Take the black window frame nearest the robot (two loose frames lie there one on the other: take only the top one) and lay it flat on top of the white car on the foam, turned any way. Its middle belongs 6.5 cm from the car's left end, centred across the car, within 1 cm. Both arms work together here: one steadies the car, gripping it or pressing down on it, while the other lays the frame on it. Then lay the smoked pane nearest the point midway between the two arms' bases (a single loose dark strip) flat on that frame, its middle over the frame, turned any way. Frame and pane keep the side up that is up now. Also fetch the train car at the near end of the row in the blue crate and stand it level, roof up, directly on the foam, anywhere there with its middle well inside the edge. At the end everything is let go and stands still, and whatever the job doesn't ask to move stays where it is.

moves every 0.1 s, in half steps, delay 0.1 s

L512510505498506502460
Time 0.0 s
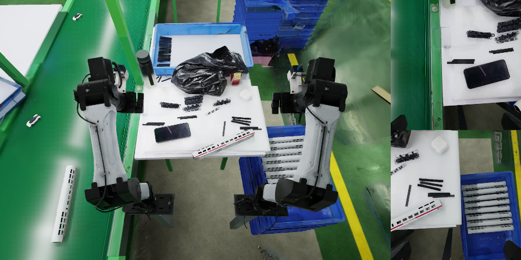C560 R578653362503587550600498498095 L441654365501587550600501496094

L523520512496510502460
L553548529491524505460
L580570546487536507471
L595584559487544509481
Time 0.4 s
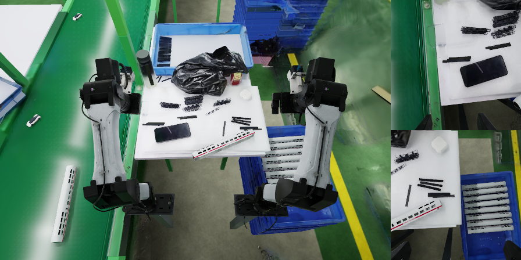C560 R578653362503587550600498498095 L449660366505590544599501485032

L594588567487544511495
L594584569491546511500
L596582570493546511500
L596584568491548509500
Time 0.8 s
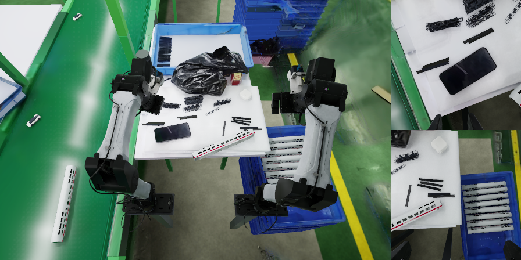C560 R578653362503587550600498498095 L465675375512594532592502460027

L598584566491548509500
L598584564491548509500
L602578566493550507500
L604570568493552507500
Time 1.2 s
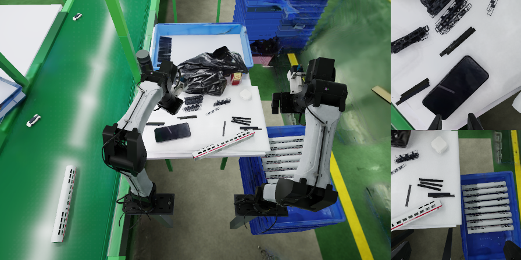C560 R578653362503587550600498498095 L481691383512597519578502438027

L606572568491552505500
L604576562491548505500
L599582552487546505500
L585574538489532505500
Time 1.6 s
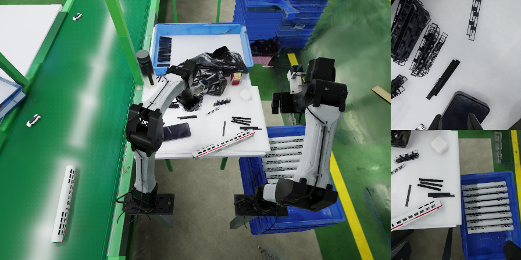C560 R578653362503587550600498498095 L497704395511599511561502421027

L574568529491518505500
L553556513491508505500
L543546512494504503500
L527532507494500503500
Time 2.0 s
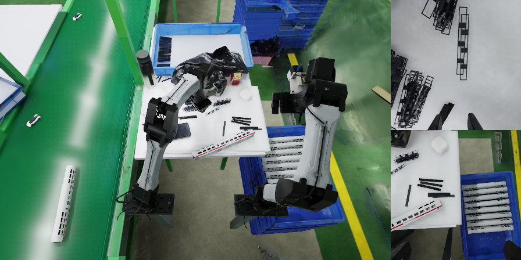C560 R578653362503587550600498498095 L508714400511599508553501415027

L516524504494498503500
L506516499494498503500
L503512494494498503500
L501510492494498503500
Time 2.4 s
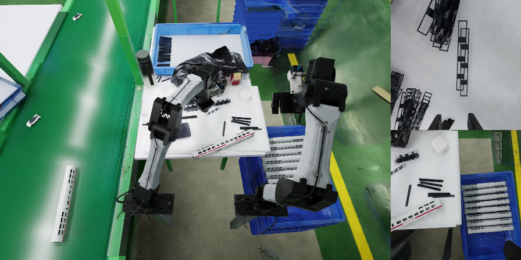C560 R578653362503587550600498498095 L510716402510599507553501415027

L501510492494498503500
L503510492494498503500
L503512492494498503500
L501512492
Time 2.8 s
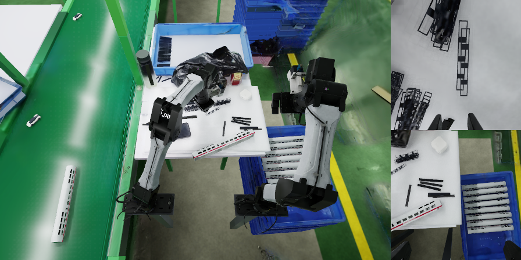C560 R578653362503587550600498498095 L510716401510599506554500416027

L499508492
hold
hold
hold
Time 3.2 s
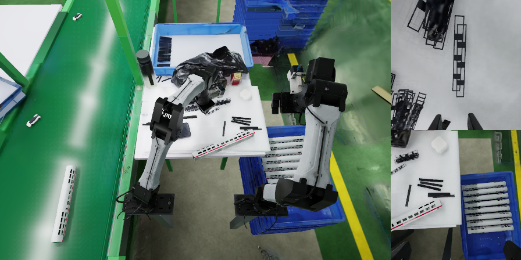C560 R578653362503587550600498498095 L510718400508600504554499416027

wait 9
L506510501
L510520501
L512528499
L512534497
L509538495
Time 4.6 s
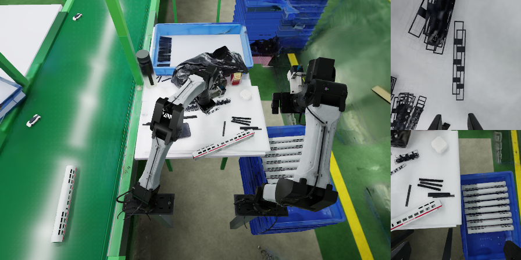C560 R578653362503587550600498498095 L512718401509599506554500416027

L504538496
L502538496
L500540496
L501540494
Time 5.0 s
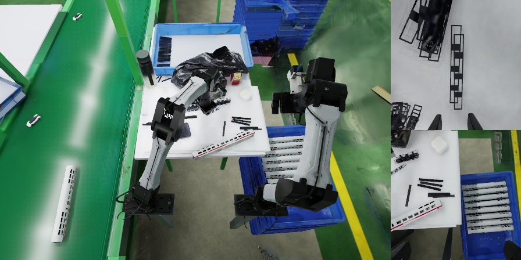C560 R578653362503587550600498498095 L512721401509599506554500416027

L501534494
L501528494
L498522496
L499522494
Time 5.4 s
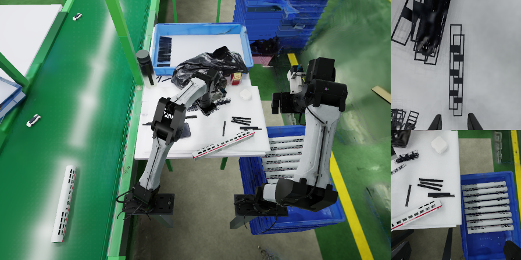C560 R578653362503587550600498498095 L513722401509599506554500416027

L499522494
L499520494
L498512496
L500504498
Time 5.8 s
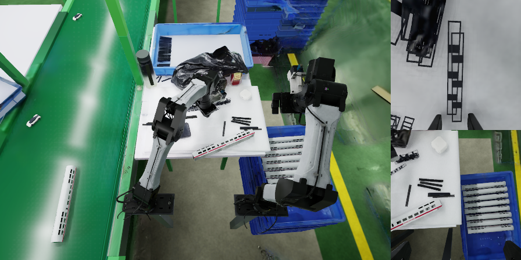C560 R578653362503587550600498498095 L512725400509600505554499416027

hold
hold
L500502498500500500482
L500502498500502500482
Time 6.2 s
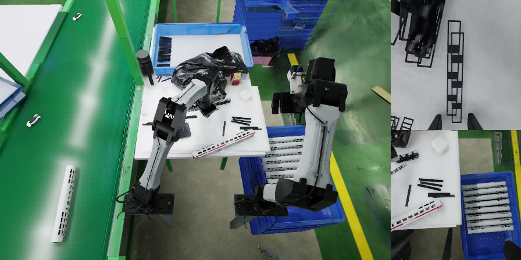C560 R578653362503587550600498498095 L512725401508599506554500416018

L500502496498502498491
L499502494
L499502494
L499502494
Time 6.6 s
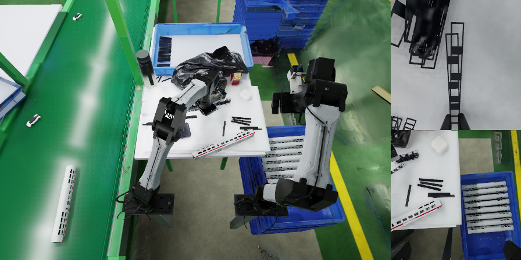C560 R578653362503587550600498498095 L512725401508599506554501416009

L499502494
L499502494
L499502494
L499502494
L499502494
L499502494
L499502494
L499502494
L499490494
L499478492
L497444490
L495408487
L493384469
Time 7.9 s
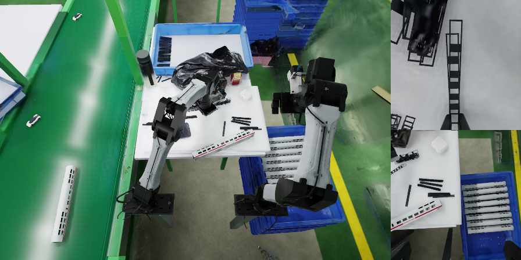C560 R578653362503587550600498498095 L512722400507600504554500416008

L489378449502504496500
R494516501494502501460 L481402404502508498500
R487532505488504501460 L478422375502510496500
R467582509472508503460 L479442365507512495500
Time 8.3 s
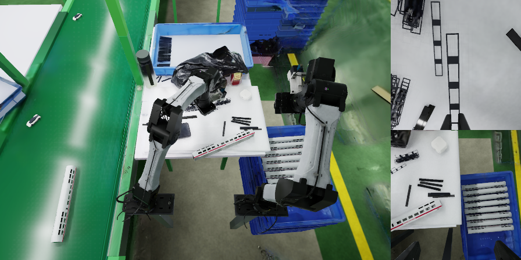C560 R578654362503587549600498498055 L508712386505600500551497414008

R452624513457512506460 L485454380513510491500
R446650517449518505460 L488460390515510489500
R450650523449522503473 L490462395515508489500
R452644523452526501490 L493468407515506489500
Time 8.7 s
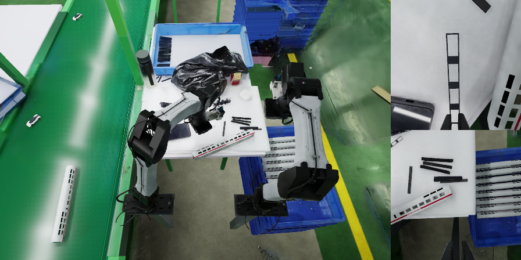C560 R568676364499597523600502497000 L504711362505600500545497411008

R452642523454526502500 L492476415513504491500
R456630518466522501500 L494486437513500491500
R463618512478516500500 L496492455511498493500
R473592509492512499500 L500490478511496493500
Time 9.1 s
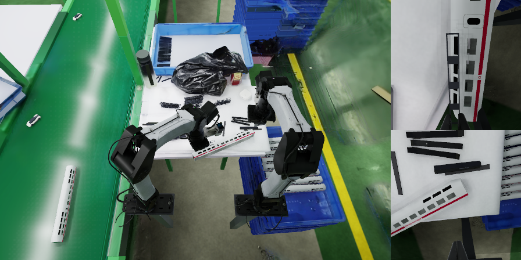C560 R560698367499600499599501488000 L502711347507600500542498409008

R479572512500508500500 L505484492511496493500
R485550513 L506480505511496493500
R487538509 L505476509511498493500
R492524503 L505476511509498493500
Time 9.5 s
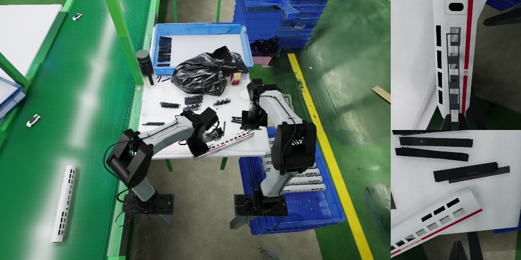C560 R558707369499600500599501485000 L502713345507600501543498410008

R494516497 L503476510509498495500
R497512494 L503476510509498495500
R497512492494500497500 L503476510509498495500
R497512490494500497500 L503478508507500495500
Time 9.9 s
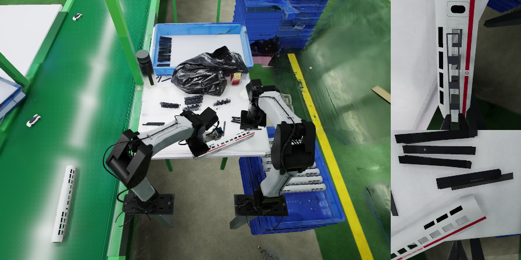C560 R558708370499600502599501484000 L502712345508600503543499410008

R497512488492500499500 L503484506
R499510490494500499500 L503490506
R501506492 L504494504
R501502492 L504494504
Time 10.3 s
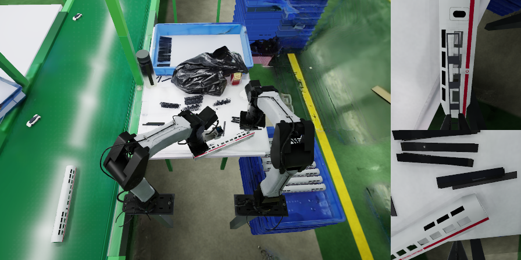C560 R557709369499600500599501484000 L502710345510599505543500410008

R500500496 L502496502
hold
hold
hold
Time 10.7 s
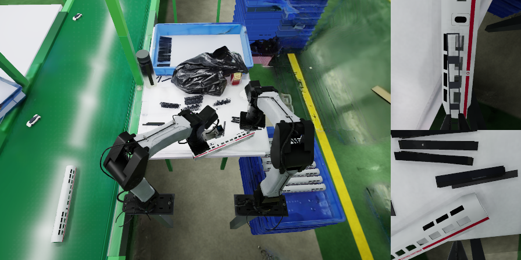C560 R557709369499600500599501484000 L503709346510599505543500410008

hold
R500516498
R500530496
R500530496
R500524504 L500512498500504502500
R499518512 L502522498500506504500
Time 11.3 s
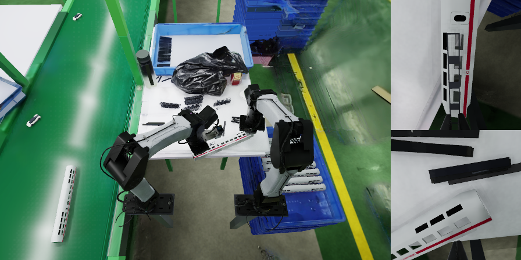C560 R557713366500600497599500484000 L502709346510599505543500410008

R499518510 L502530498498508504500
R499516508 L502536498498508504500
R499512508 L502534496498506504500
R499512508 L500534496498504504500
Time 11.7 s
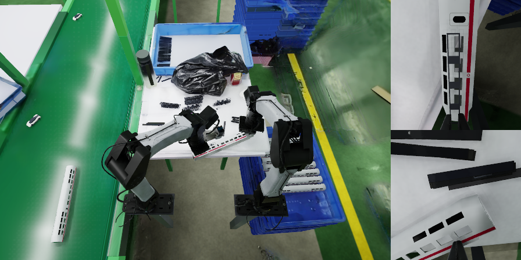C560 R557715367500600498599500484000 L503711346509599505540501408008

R499516506 L500536496
R500518504 L499538494
R500520504 L497538494
R500518504 L499530494
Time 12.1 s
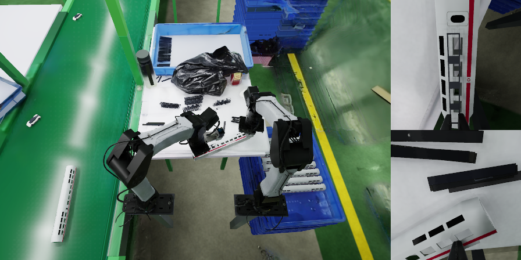C560 R557716367500600498599500484000 L503714346509600504539500408008

R500518504 L498524496
R500516504 L498522496
R500516504 L497522494
R500516504 L497522494
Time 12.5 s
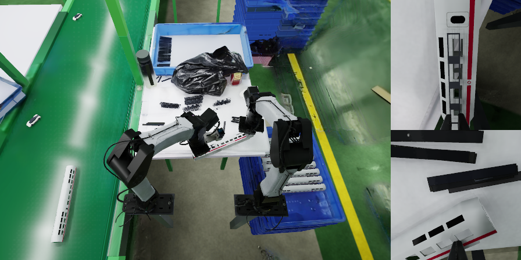C560 R557716367500600498599500484000 L503714346510599505539501408008

R498516504 L495522493
R500516504 L497518494
R500516504 L498510498
R498516504
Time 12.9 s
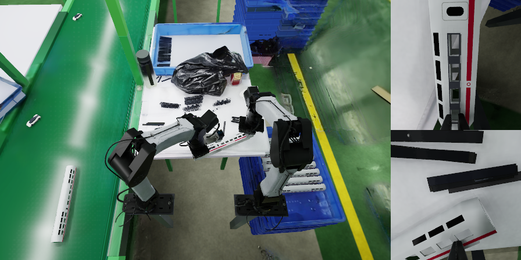C560 R557716367500600499599500484000 L503717345508600504539500408008

R500516504
R498516504
R500516504
R500516504 L500500498500500500516
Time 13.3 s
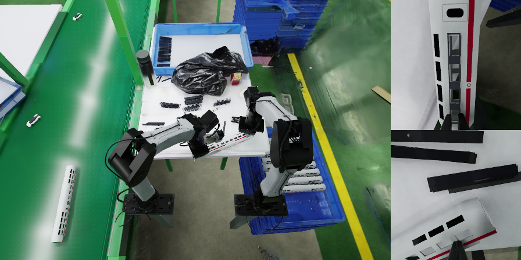C560 R557716367500600499599500484000 L503717346508600504539500408008

R500516504 L500500498500500500516
R498516504 L498500498498500500509
R500516504 L498500496
R500516504 L498500496
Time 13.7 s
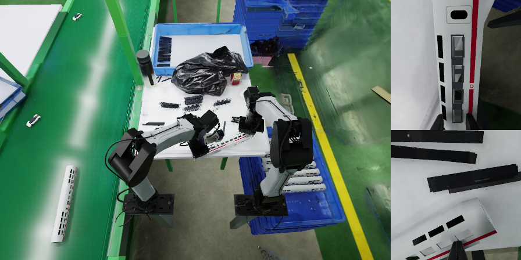C560 R557716367500600499599500484000 L503717346508600505539502408024

R500516504 L498500496
R498516504 L498490496
R500516504 L498480496
R498516504 L494448497
R500516504 L490416501
R500506504 L457396512505478494500
R498496504 L422390519511454491500
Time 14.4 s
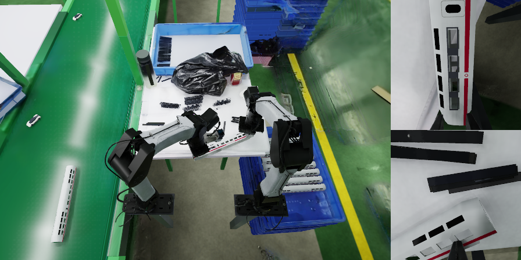C560 R557716367500600499599500484000 L502710346507600503539500408024

R489468507500500500526 L379400521513432491500
R481440510500500500526 L363412521513424493500
R439446530502500500517 L355428520511420495500
R406466541 L354436518509420495500
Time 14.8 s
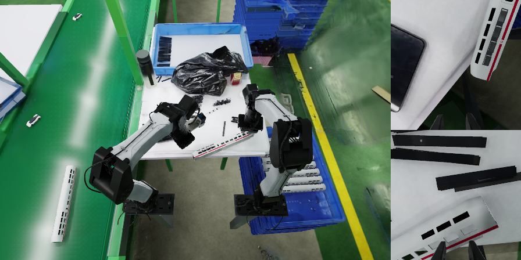C560 R554710370499600501599501485025 L482696350511598514570502428024

R392502540 L354438516509420495500
R400524537496506500500 L358434516511422493500
R433530530498510500500 L370430520515426493500
R455528526502510500500 L379426521517432494500
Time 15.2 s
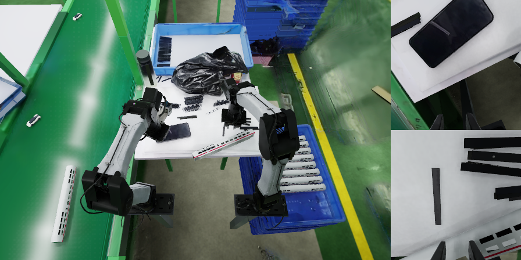C560 R536714375500600497599499488025 L458689353505598520594502465024

R474518524504508500500 L404436517515444493500
R482512524506506503500 L420442514513454493500
R488502523508504503500 L449456511511468495500
R490496521508502503500 L465466509508476497500
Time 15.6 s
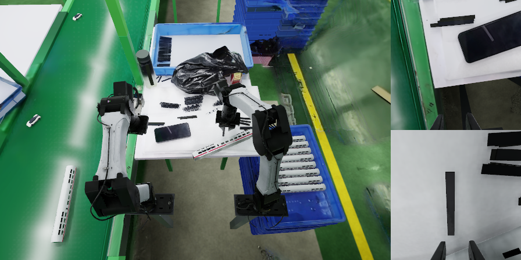C560 R534717376501600496599498485025 L443682355501597525600501492024

R492494517508502503500 L483476506508486497500
R492494515506500503500 L489478507508490499500
R494494516 L493478507508494499500
R495494514 L493478507508494499500
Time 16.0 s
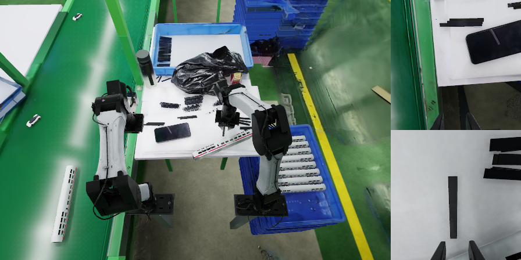C560 R533717376501600497599499484025 L442681355501597525600500495024

R495494512 L493478507508494499500
R497496510 L493478507508494501500
R498498504 L495482508506496501500
L498488504
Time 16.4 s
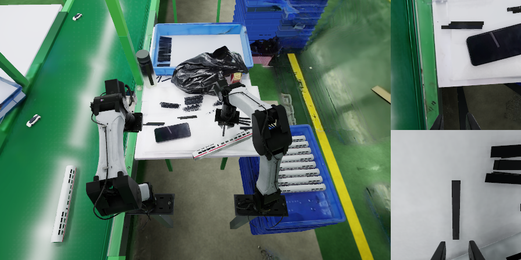C560 R533716378500600499599500484025 L441679356501596527600500497024

L498494500
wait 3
R501512508
R502522516
R502526516
